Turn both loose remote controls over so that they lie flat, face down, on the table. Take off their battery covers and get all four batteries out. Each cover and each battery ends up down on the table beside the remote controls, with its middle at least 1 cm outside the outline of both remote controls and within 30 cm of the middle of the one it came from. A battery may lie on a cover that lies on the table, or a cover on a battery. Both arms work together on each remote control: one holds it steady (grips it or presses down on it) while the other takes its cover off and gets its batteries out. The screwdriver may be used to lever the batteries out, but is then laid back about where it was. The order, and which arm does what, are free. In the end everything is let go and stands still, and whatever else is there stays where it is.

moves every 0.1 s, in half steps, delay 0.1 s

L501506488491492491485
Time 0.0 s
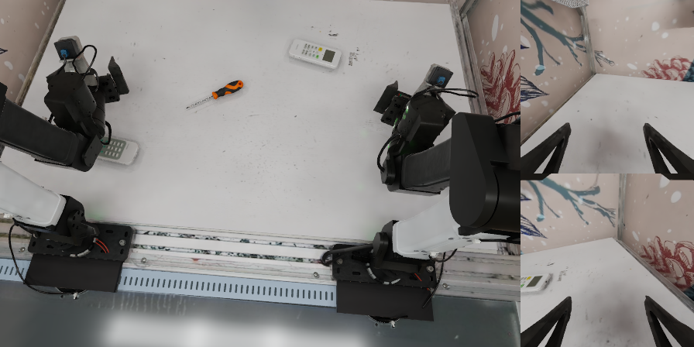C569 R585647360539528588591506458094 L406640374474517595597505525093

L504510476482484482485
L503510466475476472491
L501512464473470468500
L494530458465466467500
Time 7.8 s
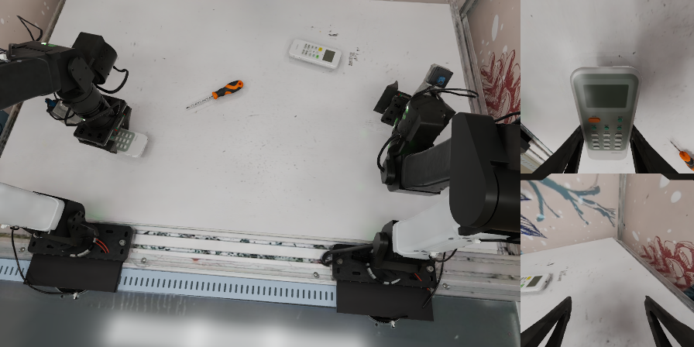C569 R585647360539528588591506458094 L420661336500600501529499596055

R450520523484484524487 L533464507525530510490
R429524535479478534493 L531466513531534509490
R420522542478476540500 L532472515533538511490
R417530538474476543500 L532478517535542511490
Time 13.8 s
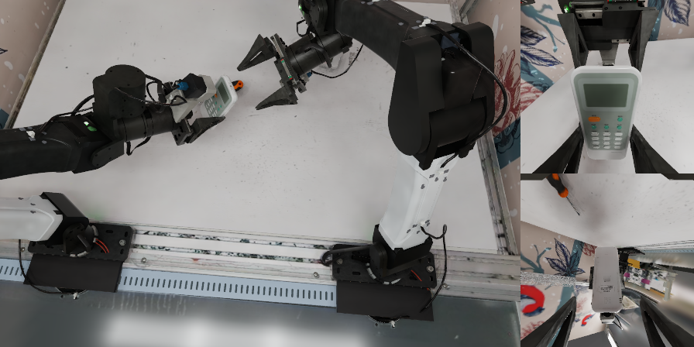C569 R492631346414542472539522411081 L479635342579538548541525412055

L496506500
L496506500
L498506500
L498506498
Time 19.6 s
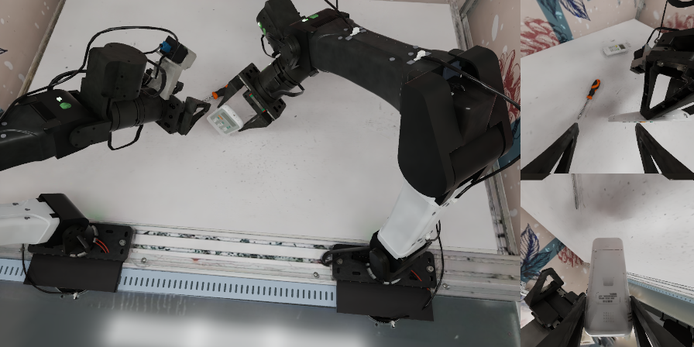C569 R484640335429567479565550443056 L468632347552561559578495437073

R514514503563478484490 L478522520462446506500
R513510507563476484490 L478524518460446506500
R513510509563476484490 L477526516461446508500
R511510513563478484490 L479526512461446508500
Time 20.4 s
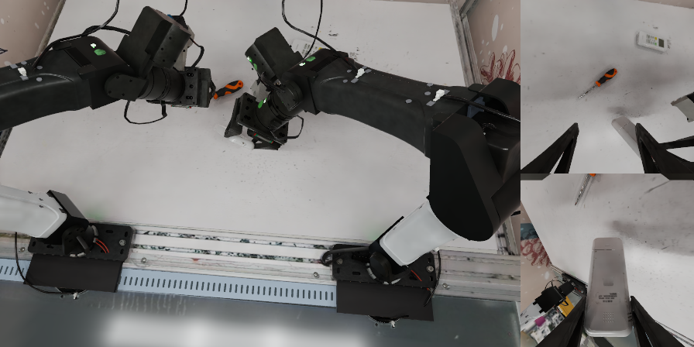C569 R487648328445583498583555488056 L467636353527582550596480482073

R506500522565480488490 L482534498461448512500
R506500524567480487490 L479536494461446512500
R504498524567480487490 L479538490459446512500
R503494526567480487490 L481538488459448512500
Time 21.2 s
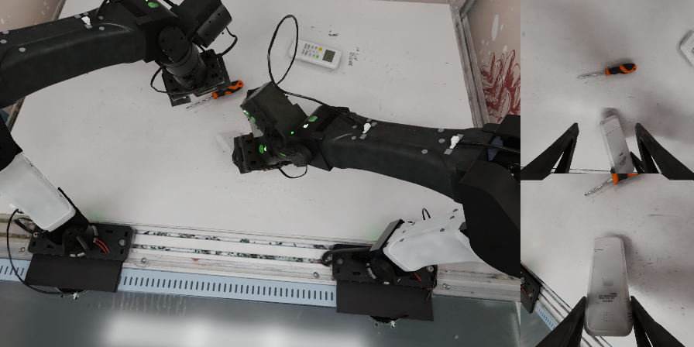C569 R491656323455586524587536534056 L470642355509596526593483532073

R497482530570482493490 L480540476457452514500
R495480533570482493490 L481544470457456514500
R493480533566484496490 L484548463463462514500
R491480535564486496490 L488550459467468513500
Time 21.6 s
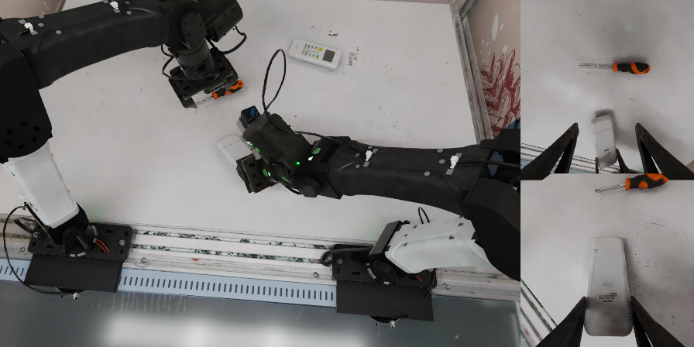C569 R493661320456582538582519554056 L472646355505599512585490552073

R489488535556492501490 L492554455473476513500
R488496537549496503490 L499558452479482512500
R486508538537502506490 L503562449483488514500
R486514538529504507490 L503566445485492513500
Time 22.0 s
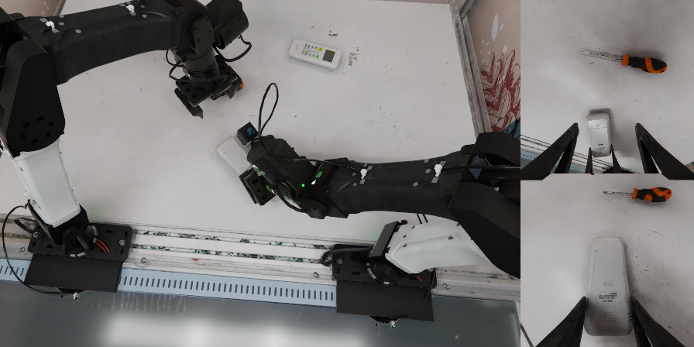C569 R494666320456576547577505564056 L474651352505600504579494562073

R483504536523506510490 L498562454487494515500
R491504529517506506490 L492556463489494515500
R498502522515506505490 L489550469491494513500
R502504518512506503490 L485548469491494515500
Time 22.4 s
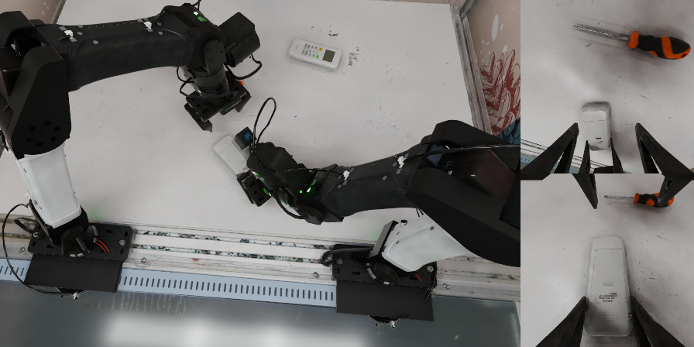C569 R491669322453571552576504564056 L478657347505600503578495562073

R504504518510508501490 L483546470489496515500
R504506518508508499490 L483542470489496515500
R508506515508508497490 L481542472489496515500
R509512513506508497490 L475538472490496517500
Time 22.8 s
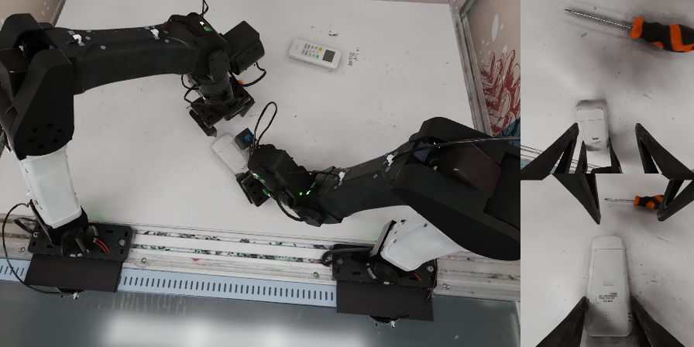C569 R490669323451569553576504564056 L479659346506600503578494563073

R509516513506506495490 L473534474490496517500
R511516513506506495490 L472530477490498517500
R513516511505506493490 L470530477490498517500
R517514508503506494490 L468530477490498517500
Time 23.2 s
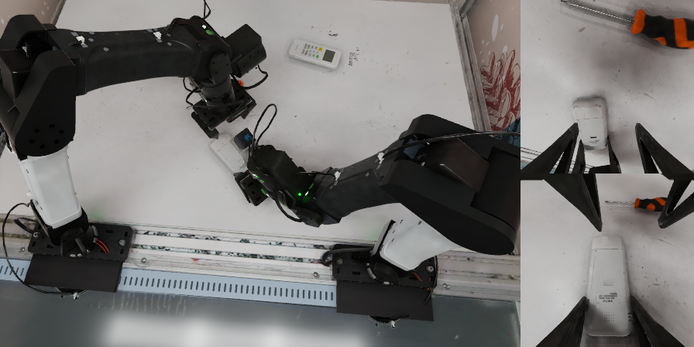C569 R489670323450568554576505564056 L480660345506600503577493563073

R517514508503506492490 L468530477490498517500
R517514508503506492490 L472526479492498517500
R517514508503508492490 L479516486493498513500
R517514506501506492490 L485504493497500508500
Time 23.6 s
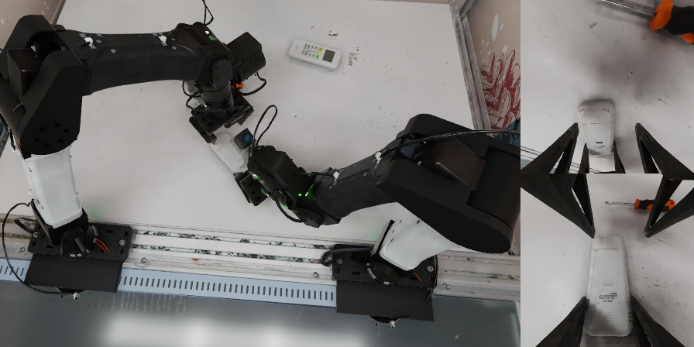C569 R489670324450567555576504564056 L478664343501600499577499564073

R517512504501506492490 L490500499
R516512502499504492490 L494498501
R514512499499504492490 L498498502
R512512499497502494490
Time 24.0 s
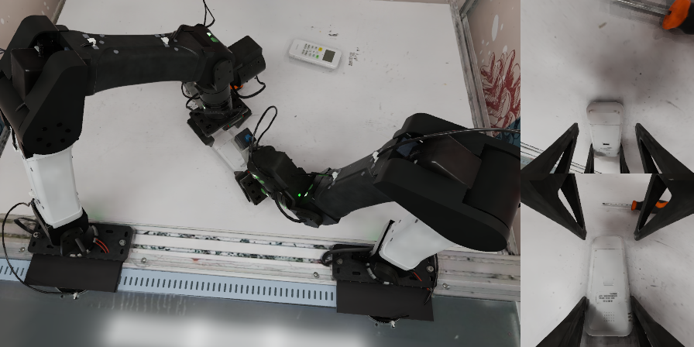C569 R490670324451566557577503563056 L476664342498600498577503564073

R510512497497502494490
R510512497497502494490
R507512493497500494490
R508512495
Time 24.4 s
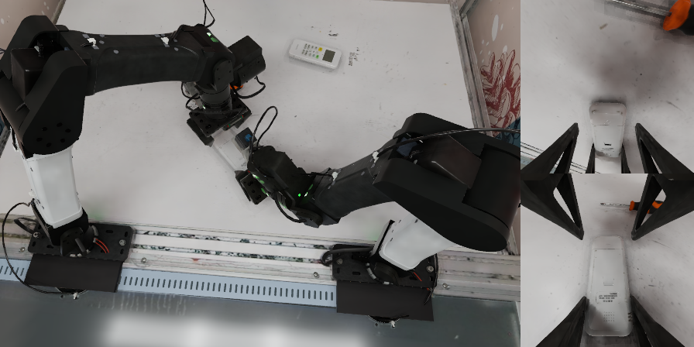C569 R490670325452566558578502563056 L476664342498600498577503564073

R508510495
R508510495
R508510495
R508510495
R508510495
R506508495
R506508497
R506508497
R506508497
R504508496
R504508496
R504506496
R506506497
R506508497
R506508495
R504506496 L500506500502500498500
R504506496 L500512498504500496500
R506508497 L500516498
R506508497 L495518494
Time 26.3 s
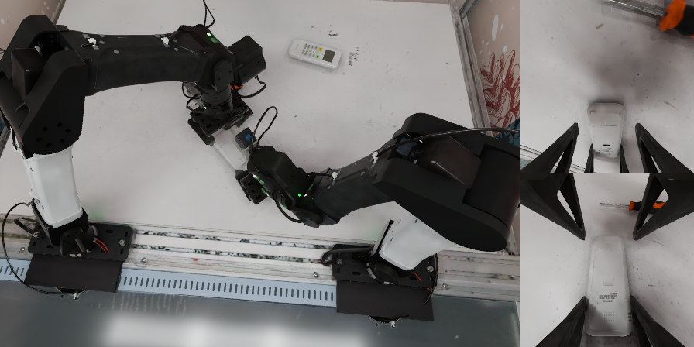C569 R490670325452566558578502562056 L477665342499600499577501564073

R506506497 L498514498
R504506496 L498514498
R504508496 L498516496
R504506496 L495514494
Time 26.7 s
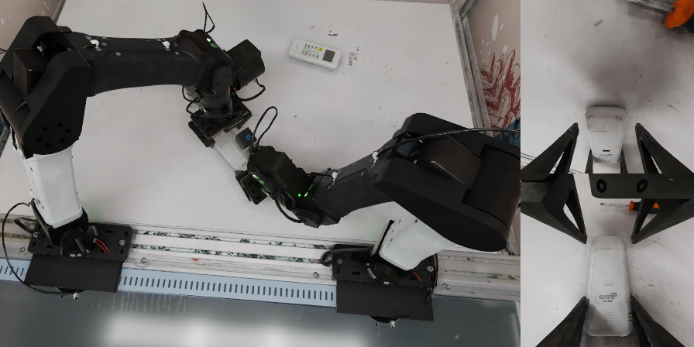C569 R490670325452566558578502562056 L477666342500600500577500564073

R504506498 L493512495
R504506496 L493510495
R504506496 L493508495
R504506496 L493508493
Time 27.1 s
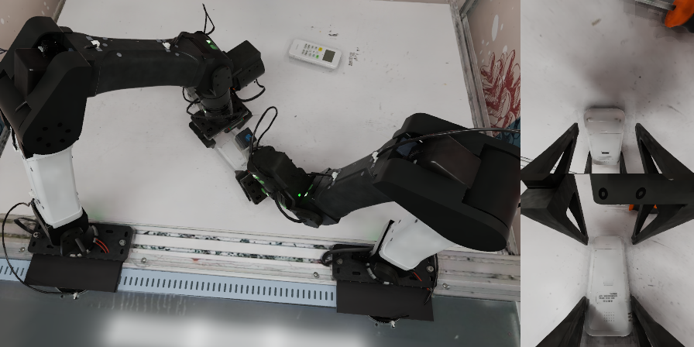C569 R490670325452566558578502562056 L477667343501600500577499564073

R506506497 L493508493
R506506497 L493506495
R504506498 L498502496
R504506496 L500500500
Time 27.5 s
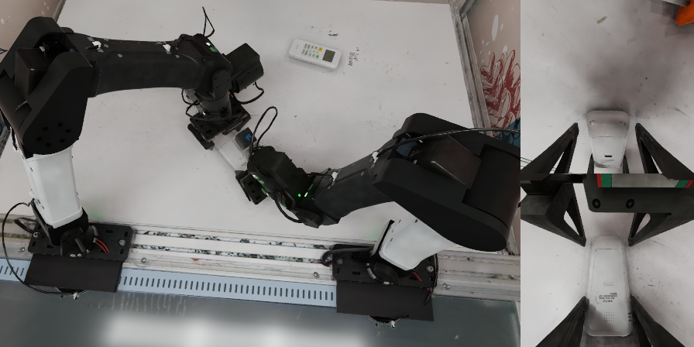C569 R490670325452566558578501562056 L476668342500600500577500564073

R504506496
R504508496
R504506496
R504506496
R504506496 L500498500500500500475
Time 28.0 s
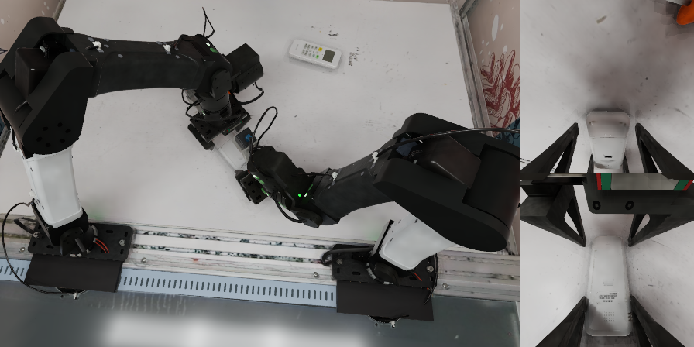C569 R490670325453566558578501562056 L476668342500600500577500564073

R506508497 L500498500500500500475
R506506497 L500498500500500500485
R504506496 L498498498500500500494
R504508496 L498498498500500500494
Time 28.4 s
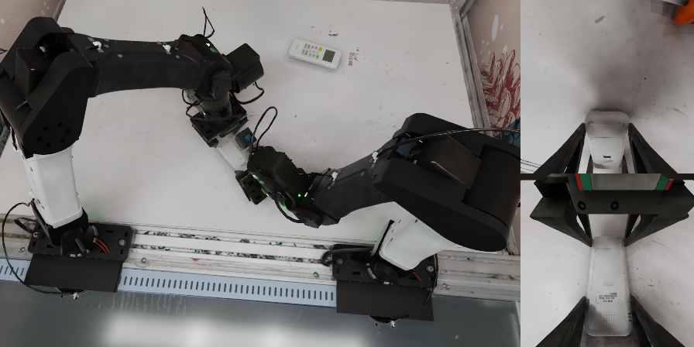C569 R490670325452566558578501562056 L476668342500600500577500564054

R504506496 L498498498500500500494
R504506498 L494498503500500500504
R504506496 L491498507
R504506498 L487500511
R504506498 L485500513
R504506498 L476500524
R504506496 L469500535
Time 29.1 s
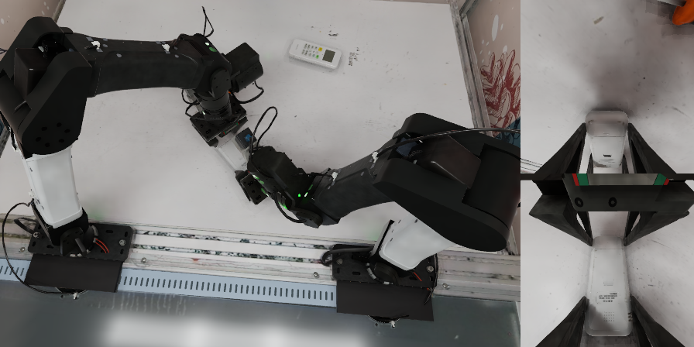C569 R490670325453566558578502562056 L476668342501600500577499563052

R504506496 L460502544
R504506496 L455502551505500506500
R504506498 L467502537
R504506498 L478504526
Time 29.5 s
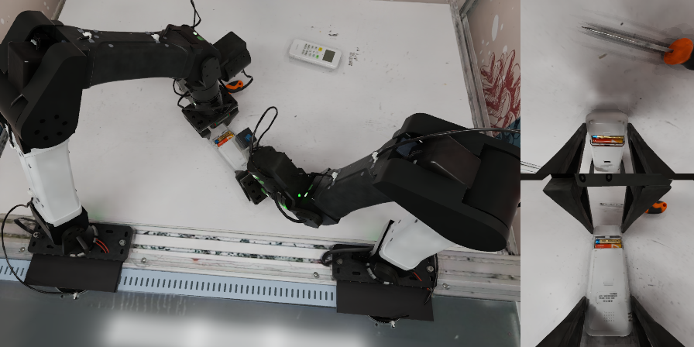C569 R490670325453566558578502562056 L471668348501600500576499565051

R504506498 L484506522
R504506496 L484506526
R504506496 L486506523
R504506498 L488508521
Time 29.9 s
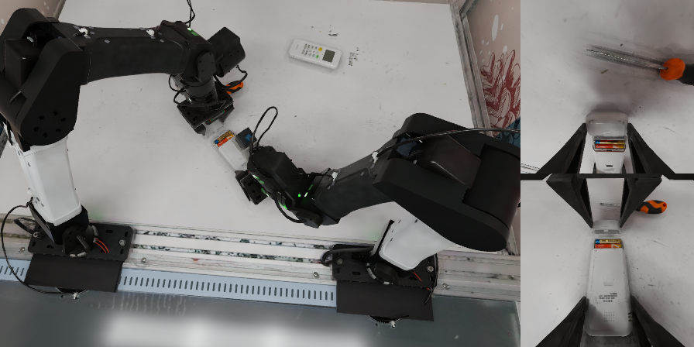C569 R490670325453566558578502562056 L469668350501600500577499564051

R506506497 L490510521
R504506498 L488512525
R504506496 L486514525
R504506496 L492514523
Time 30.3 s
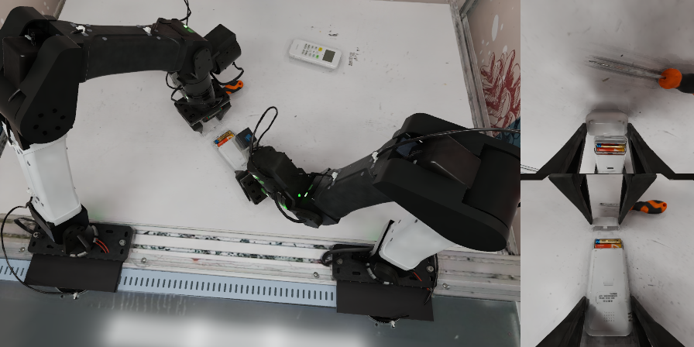C569 R490670325453566558578502562056 L467668351501600500577500563051

R504506498 L496510518
R506506497 L500510516
R504506498 L502508516
R504506496 L502508516
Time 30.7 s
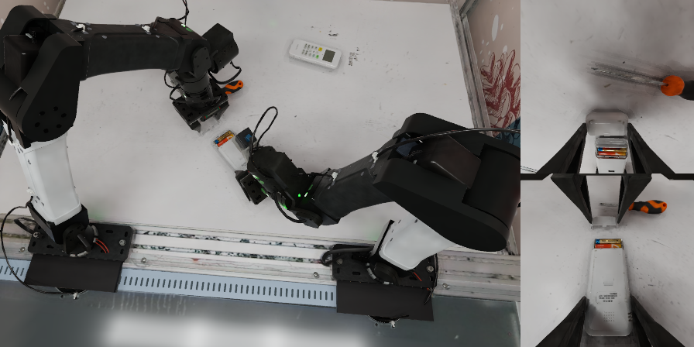C569 R490670325453566558578502562056 L466669352500600499578500563051

R504506496 L502508516
R504506496 L501506514
R504506498 L503502512
R504506498 L503500508
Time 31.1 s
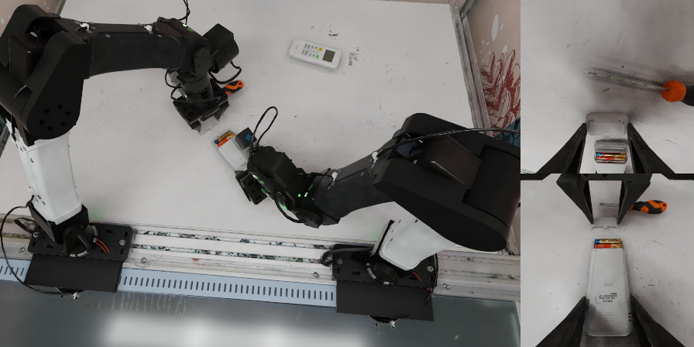C569 R490670325453566558578502562056 L466670353500600499578501563051

R504506498 L502500504
R504506496
R504506496
R504506496
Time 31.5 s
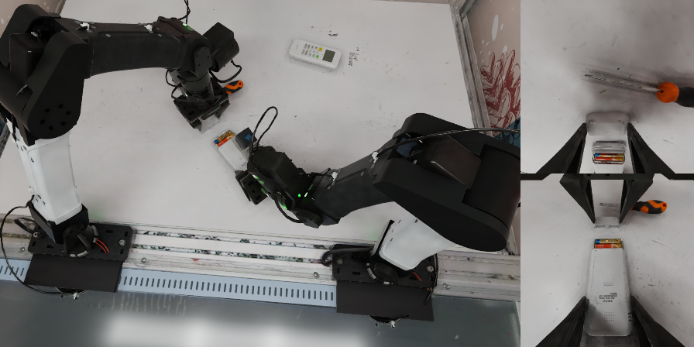C569 R490670325453566558578502562056 L466670354500600500578500563051

R504506498 L500500500500498500515
R504506498 L500500500500498500515
R504506498 L500500500500498500510
R504506496
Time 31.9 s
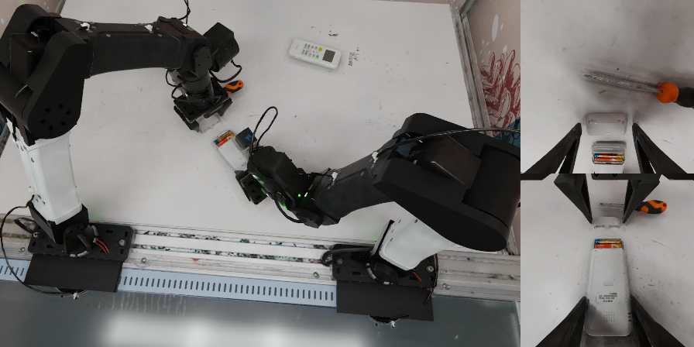C569 R490670325453566558578502562056 L466670354500600500578500563065

R504506498
R504506498
R504506498 L500484500
R504506496 L500470500
R504506496 L500458496
R504506498 L499452492
R504506498 L508462475498500498500
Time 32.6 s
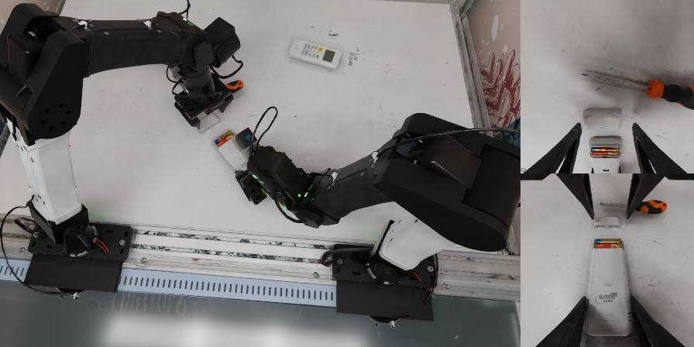C569 R490670325453566558578502562056 L467667355500600501578499563065

R504506498 L523470464500500496500
R504506496 L530480455499500494481
R504506496 L533486451499500494481
R504506496 L524490459499500494489
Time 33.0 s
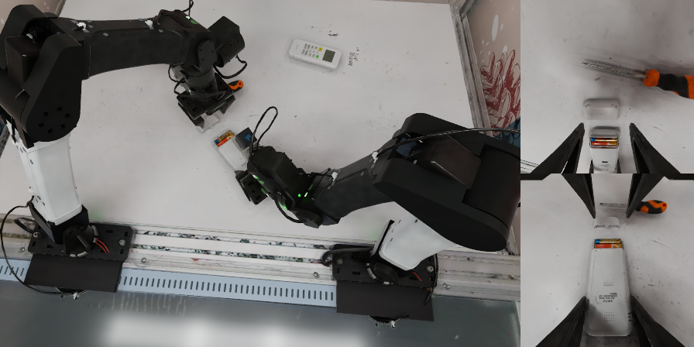C569 R490670325453566558578502562056 L470665352500600501577499563052

R504506498 L521492466499498494500
R504506498 L519490470499498494500
R504506498 L519490470499500494500
R504506498 L515488472499500494500
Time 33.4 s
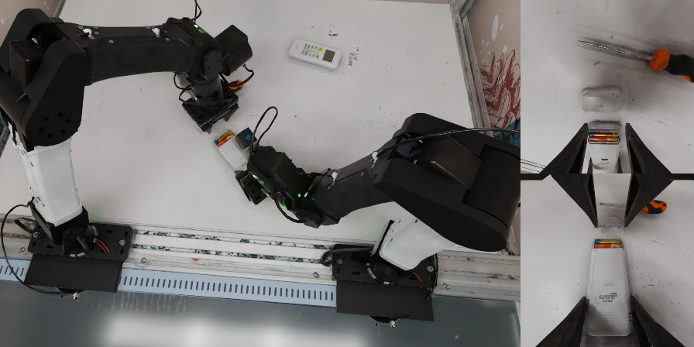C569 R490670325453566558578502562056 L472666349500600501577499564047

R504506498 L513490473499500494500
R504506496 L511490473499500494500
R504506496 L515492470
R504506498 L517490468499502494500
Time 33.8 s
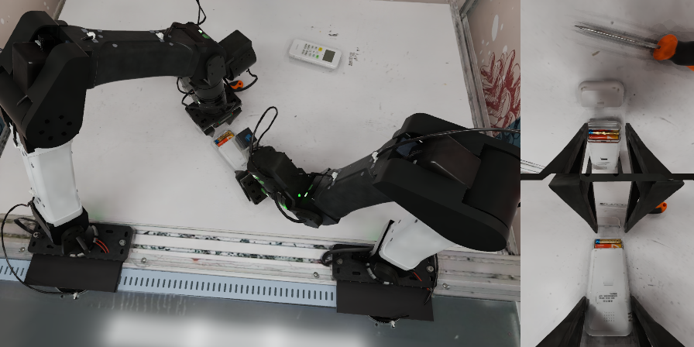C569 R490670325453566558578502562056 L474667347500600501577499564047

R504506498 L514488475499502494500
R504506496 L508486479
R504506496 L504486483
R504506498 L504486483
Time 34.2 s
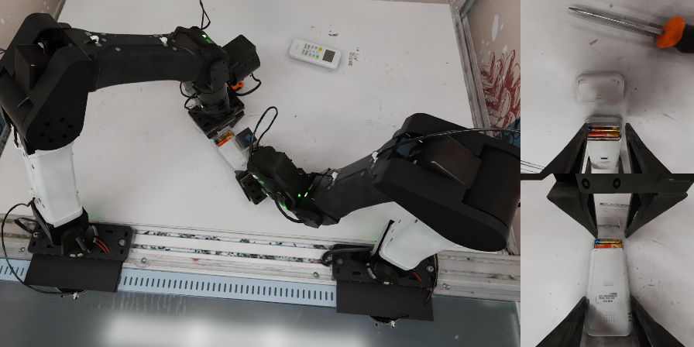C569 R490670325453566558578502562056 L475667346501600501577499563047

R504506498 L504486483
R504506496 L502486484
R504506496 L505486485
R504506498 L505490489
R504506498 L503496494
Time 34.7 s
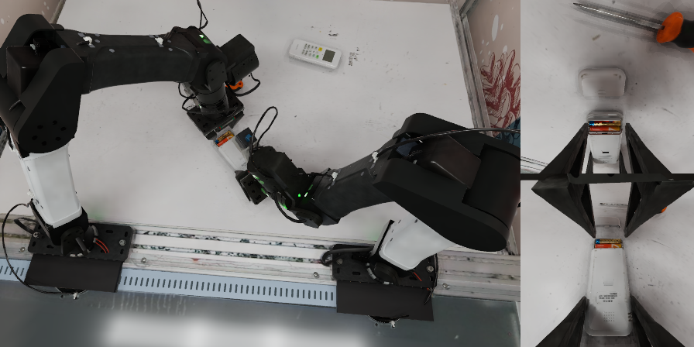C569 R490670325453566558578502562056 L476666345503600501577497563047

R504506498 L500502496
R504506496 L498502498
R504506496 L496502498
R504506496 L496502498
R504506498
